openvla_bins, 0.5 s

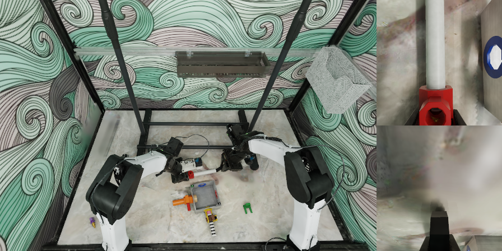R 165 200 881, -37 62 69, 20 78 -60, 14. L -9 233 869, 46 50 73, 18 75 -63, 30. Camera 844, 1 -63 -78

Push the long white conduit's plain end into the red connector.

129 126 127 130 130 126 0 129 127 128 127 128 125 137
